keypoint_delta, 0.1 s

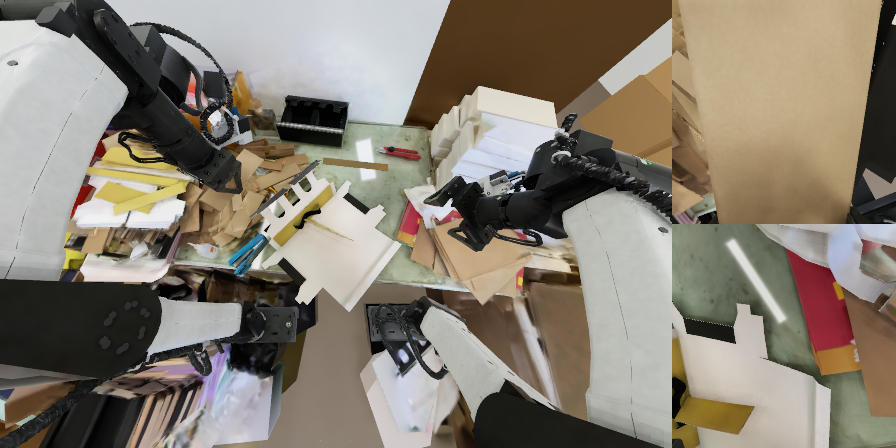R 240 381 177, -28 89 35, 67 44 -59, 93. L -226 338 231, 4 100 6, 88 -1 -47, 49. Camera 547, 1 92 38, 100 -1 0

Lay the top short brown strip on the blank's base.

R500500500497497503503502498 L526486479481504513509492533
